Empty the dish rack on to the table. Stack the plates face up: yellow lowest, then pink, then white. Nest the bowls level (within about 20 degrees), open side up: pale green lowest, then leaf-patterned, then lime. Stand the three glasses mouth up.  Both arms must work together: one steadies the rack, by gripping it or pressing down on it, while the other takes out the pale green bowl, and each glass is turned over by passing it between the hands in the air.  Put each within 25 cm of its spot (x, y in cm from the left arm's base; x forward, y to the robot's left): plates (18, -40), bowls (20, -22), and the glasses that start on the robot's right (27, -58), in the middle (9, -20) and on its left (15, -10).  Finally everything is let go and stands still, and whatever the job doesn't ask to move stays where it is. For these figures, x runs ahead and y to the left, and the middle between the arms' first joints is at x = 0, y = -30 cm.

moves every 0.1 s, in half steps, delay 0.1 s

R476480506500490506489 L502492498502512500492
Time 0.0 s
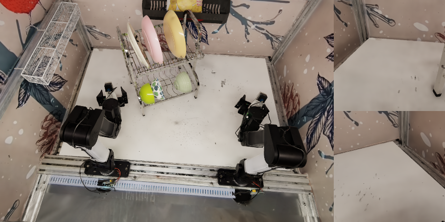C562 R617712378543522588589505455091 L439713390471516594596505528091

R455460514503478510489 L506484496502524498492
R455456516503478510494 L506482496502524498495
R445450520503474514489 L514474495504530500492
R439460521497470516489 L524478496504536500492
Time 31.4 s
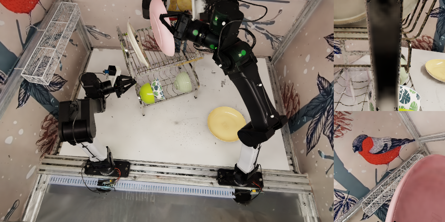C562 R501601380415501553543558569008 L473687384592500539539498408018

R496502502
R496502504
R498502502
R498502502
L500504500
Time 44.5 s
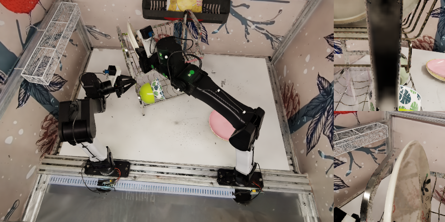C562 R478638384435520573575502566007 L473687384592500540540498408018

R541362463534502529494 L500504498
R540362467530504528494 L500504498
R538362467530504528494 L500504498
R538364467530504528494 L500504498
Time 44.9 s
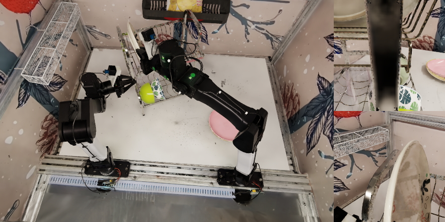C562 R479638384434518573574501567007 L473687384592500540540498408018

R540364469530504528494 L500504498
R538364469528504526494 L500504498
R549350454534504529494 L500504498
R548368468528504530494 L500504498
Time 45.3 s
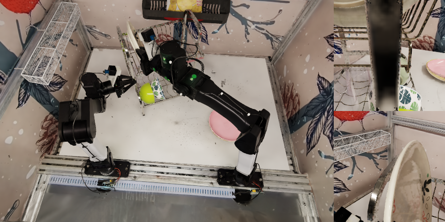C562 R481630379434512574574497567007 L473687384592500540540498408018

R544402471522502528494 L500504498
R525456480514500519494 L500504498
R505504486505498508494 L500504498
R488526495 L500504498
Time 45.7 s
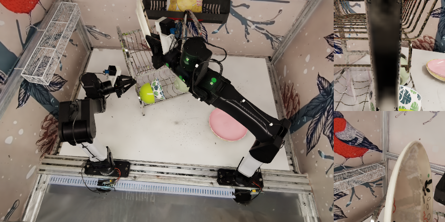C562 R491612372436494576576497564007 L473687384591500540540498409018

R486524495496496504494 L500504498
R492514495496496506494 L500504498
R497506490497496508494 L500504498
R501496490499496510494 L500504498
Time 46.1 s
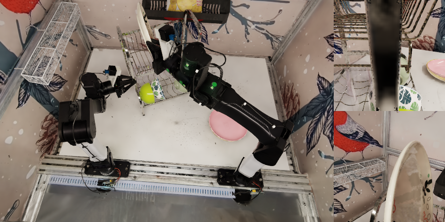C562 R491615369435496576576495564007 L473687384591500540540498409018

R499498492499496510494 L500504498
R498502494499496508494 L500504498
R492508497497494508494 L500504498
R486512501496494506494 L500504498
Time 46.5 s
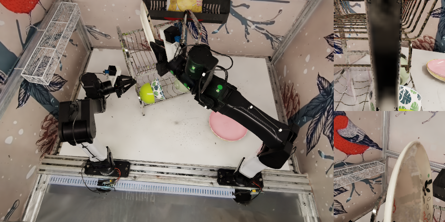C562 R494613366436494576577495564007 L473687384591500540540498409018

R482514505496494506494 L500504498
R481514508496494506494 L500504498
R481516510494494506494 L500504498
R481514510494494506494 L500504498
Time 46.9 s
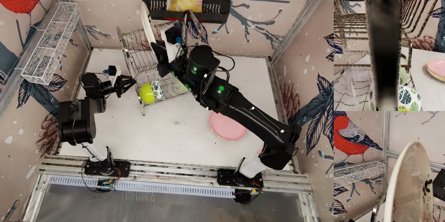C562 R495613366436494576577495564007 L473687384591500540540498409018

R481514510497494508494 L500504498
R481512510496494506494 L500504498
R483512509496496506494 L500504498
R485510507 L500504498
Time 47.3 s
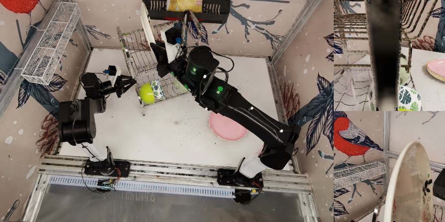C562 R494613366435493576576498565007 L473687384591500540540498409018

R487510507 L500504498
R489514507 L500504498
R490514505 L500504498
R496510502 L500504498
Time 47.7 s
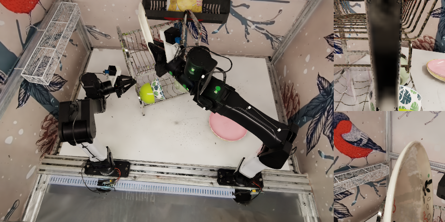C562 R492614367434493575575500566007 L473687384591500540540498409018

L500504498
L500504498
L500504498
L500504498
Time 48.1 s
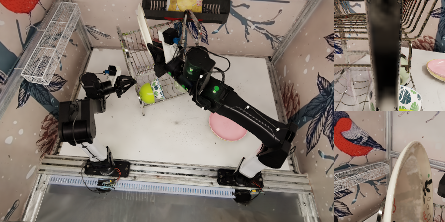C562 R492615367434494575575499566007 L473687384591500540540498409018

L500504498
hold
L500504498
R502496500 L500504498
R502496500 L500504498
R502496498 L500504498
R527498482501506490494 L500504498
R554498466503510482494 L500504498
R571498460502516478494 L500504498
R584502449502518474494 L500504498
R588510449504520474494 L500504498
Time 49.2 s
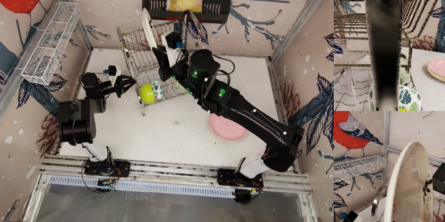C562 R497616363436497577577494564007 L473687384591500540540498409018

R585530453502522470494 L500504498
R579552462497524464494 L500504498
R576564466495526462494 L500504498
R574572468495526460494 L500504498
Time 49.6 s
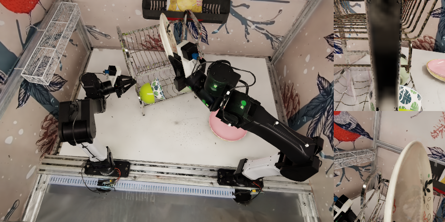C562 R511617354443502582581483556007 L473687384591500540540498409018

R574582472495526460494 L500504498
R574584476495526460494 L500504498
R575584480493526460494 L500504498
R571588484493526460494 L500504498
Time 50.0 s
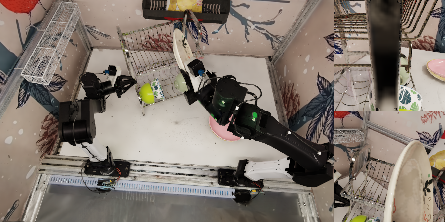C562 R521626348452510587583472549007 L473687384591500540540498409018

R567594489491524459494 L500504498
R565602491491524459494 L500504498
R564606493489524457494 L500504498
R564608493489524457494 L500504498
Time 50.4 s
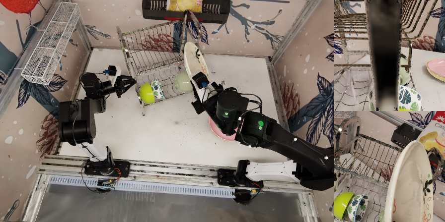C562 R529638346460519590582463544007 L473687384591500540540498409018

R564606495489526457494 L500504498
R566608495487526457494 L500504498
R568608497487528457494 L500504498
R572608496486528455494 L500504498
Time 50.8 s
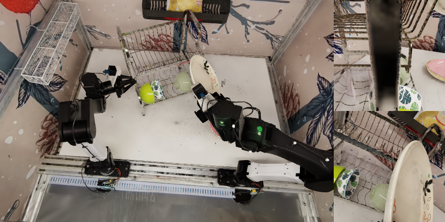C562 R535651345470528591579454540007 L473687384591500540540498409018

R564588497491524461494 L500504498
R566586497491524461494
R572588498491526459494 L500504498
R578598498490528455494 L500504498
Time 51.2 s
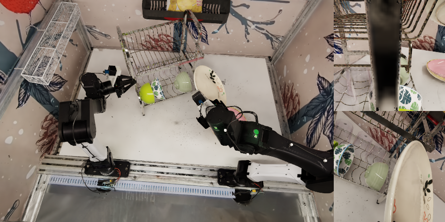C562 R540662344478536591576448539007 L473687384591500540540498409018

R572586498493526456494 L500504498
R576586498492526454494 L500504498
R582584500494528452494 L500504498
R592592499494530448494 L500504498
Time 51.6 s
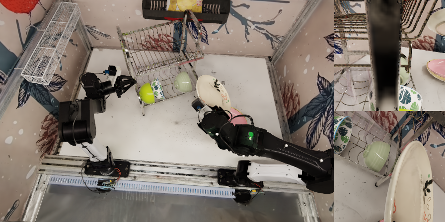C562 R544674343486543589572443539007 L473687384591500541540498409018

R586576499496528452494 L500504498
R588574499496528450494 L500504498
R590574499496528448494 L500504498
R598586498495530442494 L500504498
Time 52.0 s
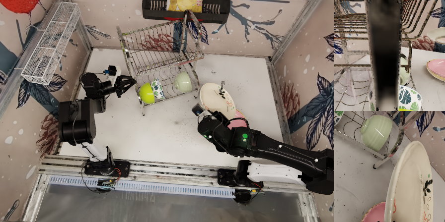C562 R550685343496549587569439538007 L473687384591500541540498409018

R590574497498528444494 L500504498
R592572495498526444494 L500504498
R594568497500526444494
R602578496499528438494 L500504498
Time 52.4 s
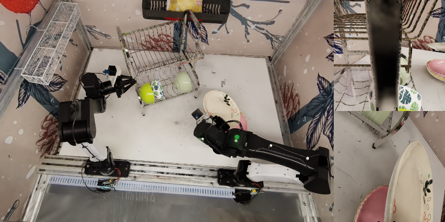C562 R556698342507554584565434537007 L473687384591500541541498409018

R592560497501524442494 L500504498
R586558495502520446494
R584556497506518449494 L500504498
R586566497506518449494
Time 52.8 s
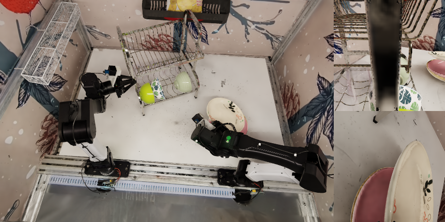C562 R561710342518557580560429537007 L473687384591500541541498409018

R578566498506514451494
R566554499509512457494
R556540500511510461494 L500504498
R554534500511508463494 L500504498
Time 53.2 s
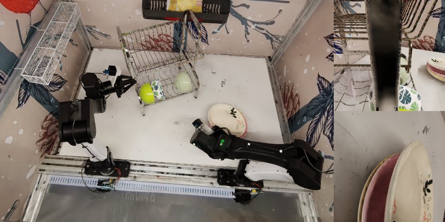C562 R564722342523558578558427537007 L473687384591500541541498409018

R556526500511508461494 L500504498
R560522497511508461494 L500504498
R560518495507508459494 L500504498
R560520491503506462494
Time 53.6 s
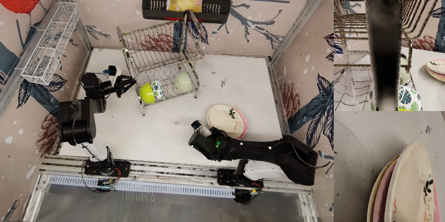C562 R564726343524554581558425532007 L473687384591500541541498409018

R559516487499506462514
R559514485497504462514 L500504498
R561514483495506460512 L500504498
R563516481493506458500 L500504498
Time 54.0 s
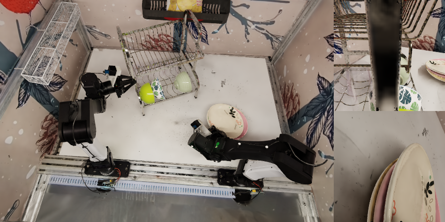C562 R563726344524552582559425530019 L473687384591500541541498409018

R567518479493506458500 L500504498
R565516479493506458500
R565514481484504475500 L500504498
R559512483473502494500 L500504498
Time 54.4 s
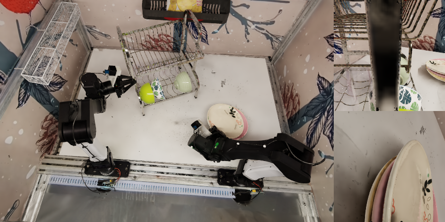C562 R565727344527550582557423528020 L473687384591500541541498409018

R553510480464498507507 L500504498
R536512475459494515507 L500504498
R521518462455488516500
R517518455455486516500 L500504498
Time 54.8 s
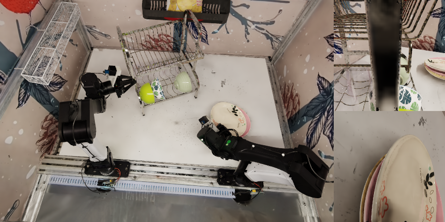C562 R570724345521560577569435531026 L473687384591500541541498409018

R512506447461486509500
R508492443466488505500 L500504498
R500482454469488508500 L500504498
R499478466471488516500 L500504498
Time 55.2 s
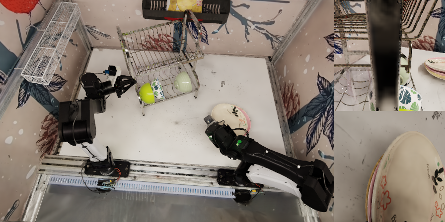C562 R570721342512568573574445539026 L473687384591500541541498409018

R493478483472486526507
R485480493472482532507
R467480509473478538507 L500504498
R449478518477472546500
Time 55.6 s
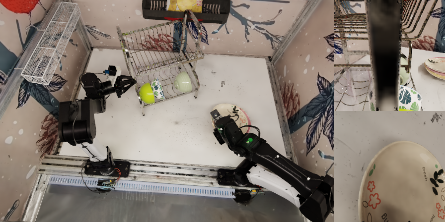C562 R572715344503571570582458539034 L473687384591500541541498409018

R436472531482468554506 L500504498
R427466540486466557500 L500504498
R422460550489466559500 L500504498
R418452557493466561500
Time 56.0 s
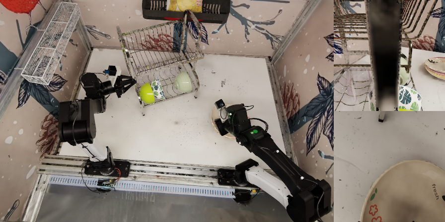C562 R568712353482574565588483544040 L473687384591500541541498409018

R431458535496470548500 L500504498
R435456535498470548500
R435450541498470552500 L500504498
R443458537497474544500 L500504498
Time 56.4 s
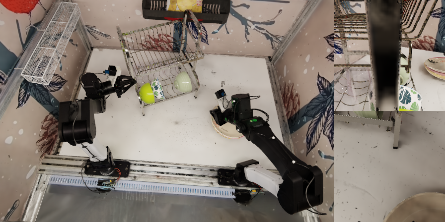C562 R563709361465570563587499549040 L473687384591500541541498409018

R443454541498476548500
R439448545498474552500 L500504498
R447452536496476546500 L500504498
R451452540496478546500 L500504498
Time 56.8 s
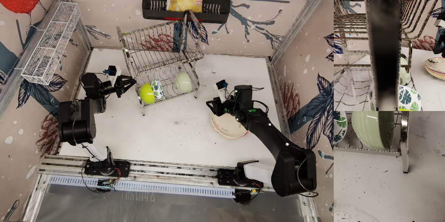C562 R558705373448560561583518553040 L473687384591500541541498409018

R450452532497476544500 L500504498
R452454534495478544500
R459462517497480534500 L500504498
R463464511496480530500
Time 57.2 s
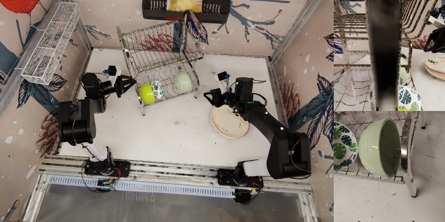C562 R554702381437551559577530556040 L473687384591500541541498409018

R464464507496480528500 L500504498
R469468510496482524500
R472474504494484523500
R474476500494484521500
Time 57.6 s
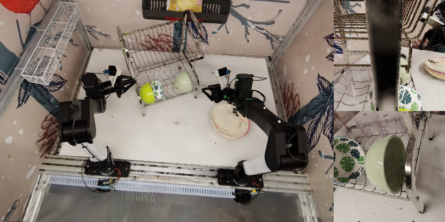C562 R552699384432545558573536558040 L473687384591500541541498409018

R474476500493484519500 L500504498
R476478502493484519500
R476478502493484519500
R478482496493484515500 L500504498
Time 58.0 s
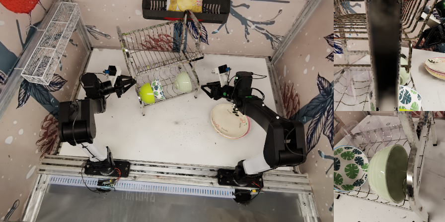C562 R551697387429541557570540559040 L473687384591500541541498409018

R479484490495486512500 L500504498
R481484485495486510500
R483488483495486508500 L500504498
R482492481493486509500 L500504498
